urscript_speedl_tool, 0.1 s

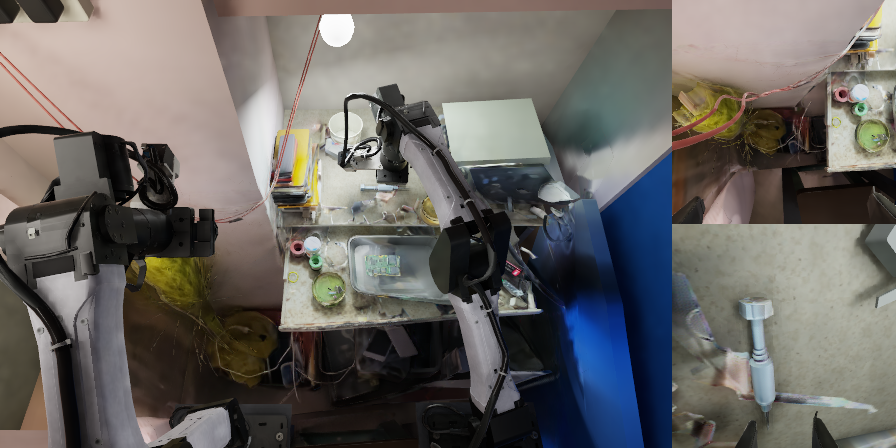R 108 724 518, -1 96 27, 6 -27 96, 28. L -240 511 265, 3 88 47, 100 -2 -2, 92. Camera 784, -1 88 48, 100 2 0

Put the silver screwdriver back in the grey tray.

speedl(in_tool([-0.001, -0.020, 0.062, 0.15, -0.05, -0.04]), a=5) # right
rq_move(179) # right
speedl(in_tool([0.000, 0.000, 0.000, 0.00, 0.00, 0.00]), a=5) # left
rq_move(0) # left
